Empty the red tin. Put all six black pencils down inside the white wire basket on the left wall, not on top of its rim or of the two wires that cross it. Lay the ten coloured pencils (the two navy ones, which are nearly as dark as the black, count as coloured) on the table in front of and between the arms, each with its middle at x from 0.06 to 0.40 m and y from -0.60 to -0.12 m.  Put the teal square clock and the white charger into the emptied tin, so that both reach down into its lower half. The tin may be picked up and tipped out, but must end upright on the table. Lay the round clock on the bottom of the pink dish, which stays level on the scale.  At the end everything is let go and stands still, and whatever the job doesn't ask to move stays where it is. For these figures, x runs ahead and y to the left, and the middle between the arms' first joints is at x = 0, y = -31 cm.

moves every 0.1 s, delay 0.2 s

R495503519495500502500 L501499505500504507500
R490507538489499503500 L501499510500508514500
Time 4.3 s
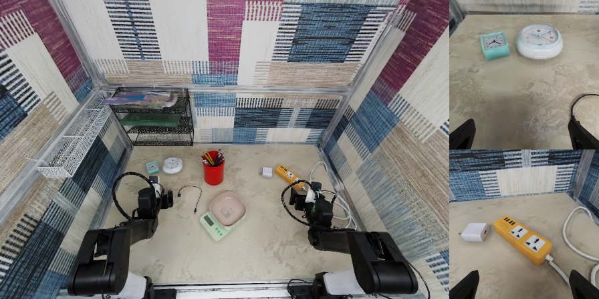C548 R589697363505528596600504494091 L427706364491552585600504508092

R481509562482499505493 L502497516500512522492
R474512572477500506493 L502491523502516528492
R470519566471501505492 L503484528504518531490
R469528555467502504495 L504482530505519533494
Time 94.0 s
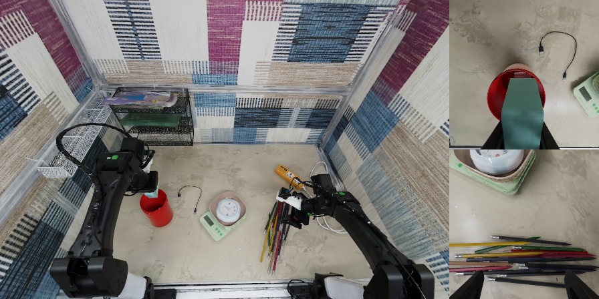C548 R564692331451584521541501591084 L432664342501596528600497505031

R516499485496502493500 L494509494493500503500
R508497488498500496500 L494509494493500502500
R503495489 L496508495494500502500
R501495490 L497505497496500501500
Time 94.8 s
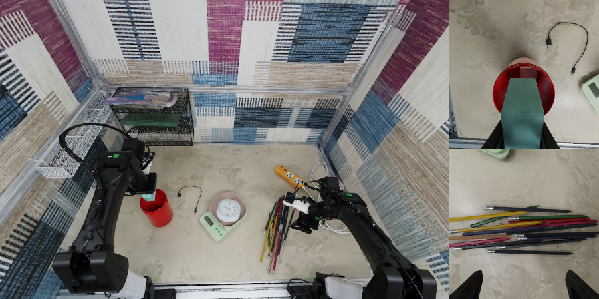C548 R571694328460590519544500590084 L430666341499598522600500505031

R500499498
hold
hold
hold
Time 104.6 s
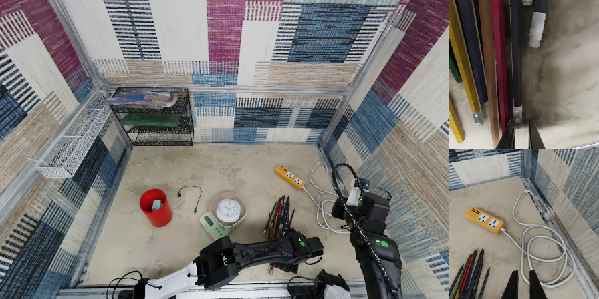C548 R607664334527555579595499468012 L556721295502600505593500464013

L500502516499501503500
L499503516499501503500
L497503511499501503500
L494503507499501504500
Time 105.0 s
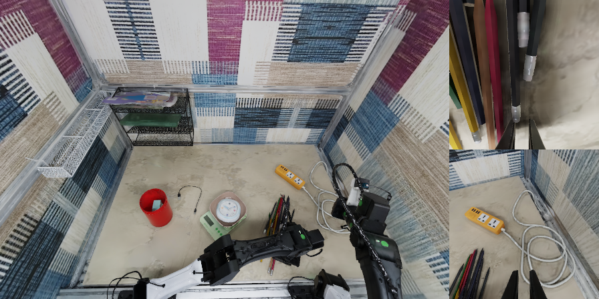C548 R607664334527555579595499468012 L559721299502600505593499464013

L493503503505501501500
L493502501511500499500
L492502500517500497500
L497502503521500495500
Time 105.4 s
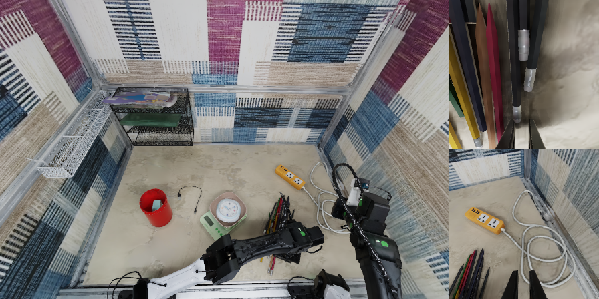C548 R607664334527555579595499468012 L557721300504600508593500463013

L499502502520499494500
L498502502518498495500
L498502502513498496500
L498502501510498497500
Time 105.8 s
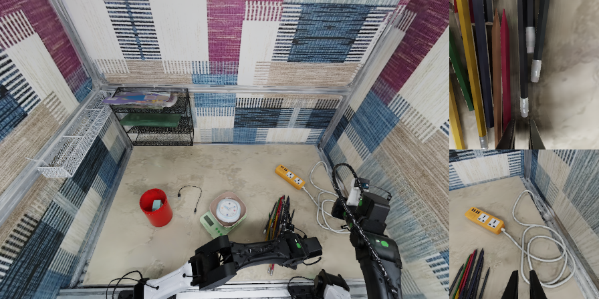C548 R607664334527555579595499468012 L557721300510596526592501462013

L497502501506498499500
L497503501503498500500
L497503501501498500488
L497503501501498500488
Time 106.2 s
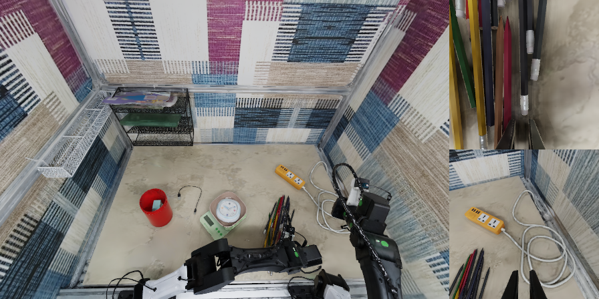C548 R607664334527555579595499468012 L557721300512593534593502462008

L495503501
L496503500
L496503500
L496503499
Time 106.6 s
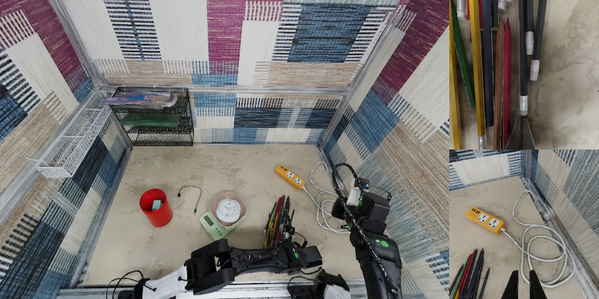C548 R607664334527555579595499468012 L557721300513593535593501463000

L496503499
L496503499
L496503500
L496503500
L496503499
L496503499
L496503499
L496503499
L497501499499499502514
L498500499499498502509
L500498499499497502513
L502497499499497501505
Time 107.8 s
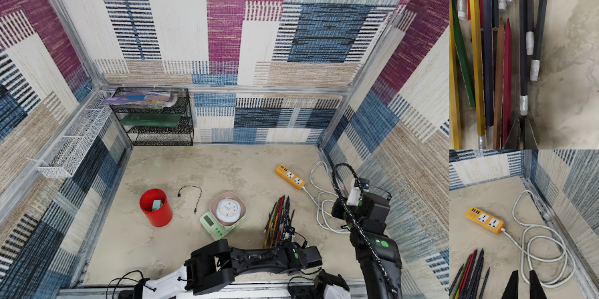C548 R607664334527555579595499468012 L557721300512593535593502463011

L502497499
L501497500
L501497500
L501497500
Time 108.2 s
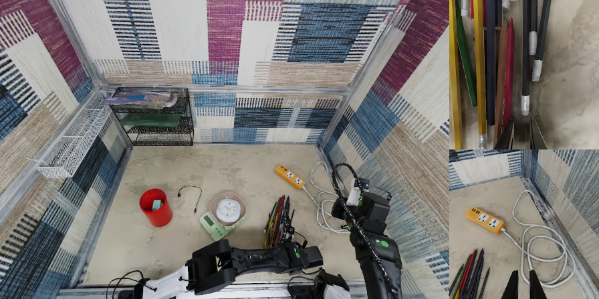C548 R607664334527555579595499468012 L557721300511593535594502465015

L503497505
L505497511
L507498515
L506498518
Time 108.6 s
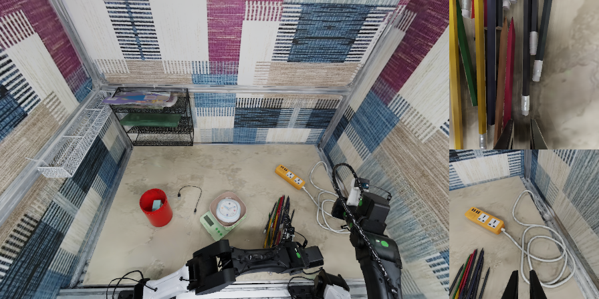C548 R607664334527555579595499468012 L558721301510593535594503465015

L505498520
L504499519
L503501512
L502503506
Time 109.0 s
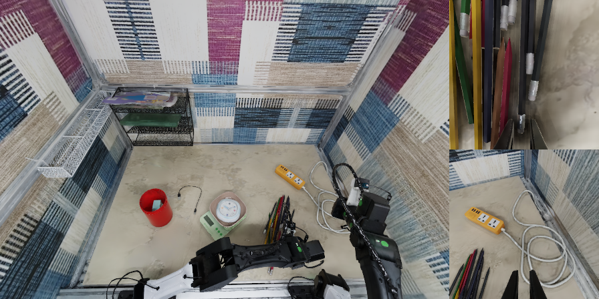C548 R607664334527555579595499468012 L560721306510593535595502467015

L501503502
L501502502
L501503502
L501502502
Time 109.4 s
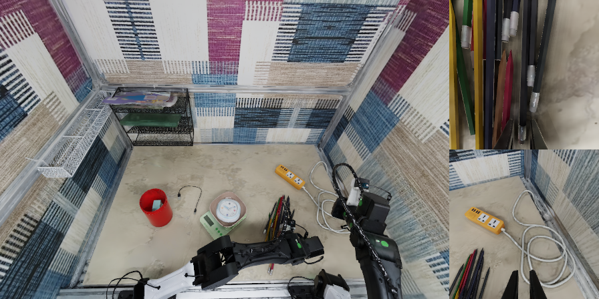C548 R607664334527555579595499468012 L560721307510593535594502467015

L501502502500502501485
L501503502500502501485
L500502502
L499502502
L499502501
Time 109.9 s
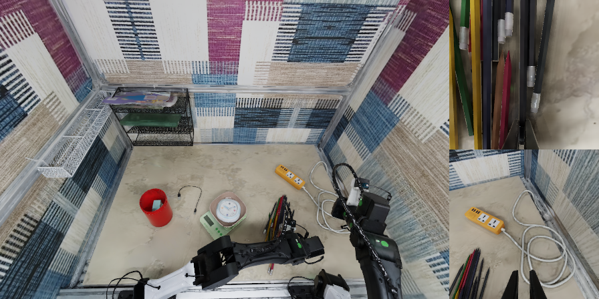C548 R607664334527555579595499468012 L561721307510593535594502466005

L499502501
L499502501
L499502501
L499502501
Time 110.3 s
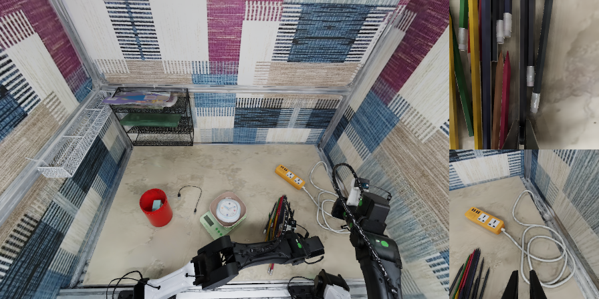C548 R607664334527555579595499468012 L561721307510593535594502465005

L499502501
L499502501
L499502501
L499502501
L497492494494499502497
L495481487487499504497
L491464479487499505497
L486450471488500505497
L470444475498499504497
